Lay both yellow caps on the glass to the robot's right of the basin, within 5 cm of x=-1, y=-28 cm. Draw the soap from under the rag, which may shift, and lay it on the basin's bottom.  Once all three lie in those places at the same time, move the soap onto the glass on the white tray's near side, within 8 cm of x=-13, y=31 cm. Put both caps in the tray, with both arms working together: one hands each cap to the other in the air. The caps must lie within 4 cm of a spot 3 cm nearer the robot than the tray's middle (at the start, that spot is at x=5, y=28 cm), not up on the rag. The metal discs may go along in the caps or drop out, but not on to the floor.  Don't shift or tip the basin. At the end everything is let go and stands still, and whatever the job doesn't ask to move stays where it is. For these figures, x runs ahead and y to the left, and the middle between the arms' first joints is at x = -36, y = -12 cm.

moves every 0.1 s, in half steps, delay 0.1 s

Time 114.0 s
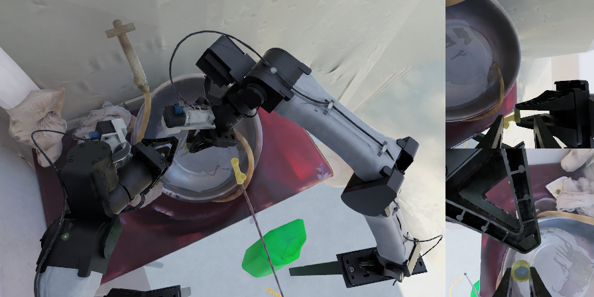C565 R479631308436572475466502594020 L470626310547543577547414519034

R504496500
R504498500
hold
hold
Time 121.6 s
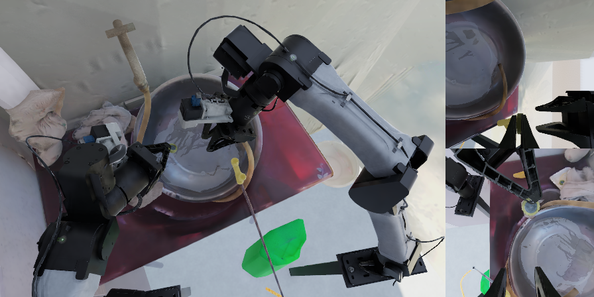C565 R491626310439574473467507594031 L463627308540546579544414527007

R515468517509496510500 L404538475483444495500
R501486509506496507500 L397562477475430492500
R499498508 L384588478467418491500
R499498508 L376600481465414490500
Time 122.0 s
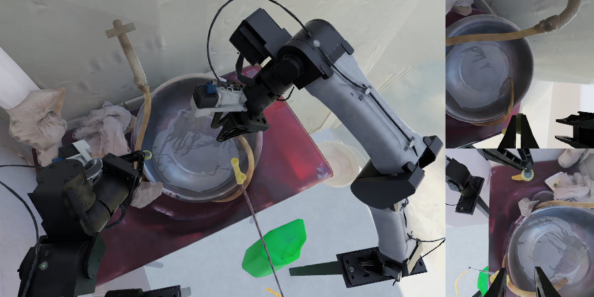C565 R493622311436573475466503594031 L450631304518551584532416544007

R499498508 L372602482469414492500
R499502508 L370612492474418494500
R499510508 L372620503480422496500
R499512508 L373630512484426498500
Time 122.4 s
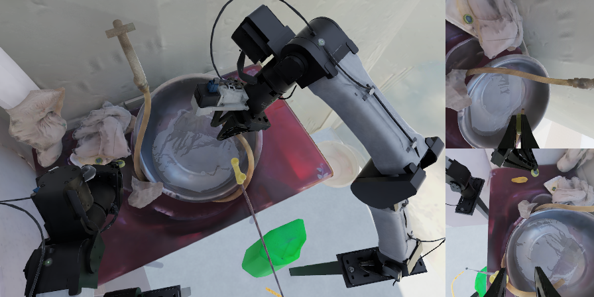C565 R493620311435572475465501594031 L431643304487558581509420559007

R497514507 L377640512484430498500
R496514505 L382638509484436498500
R497512503 L387638507483440500500
R499506502 L404622514486452499500
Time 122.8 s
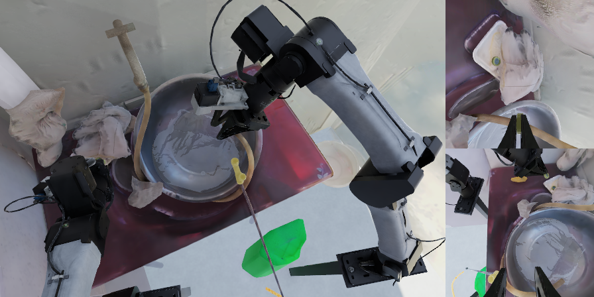C565 R493621312435572475465501594031 L413662312464561571489422562007

L418616517486464499507
L436596515487476499500
L448576518492486499500
L466538510496490500500
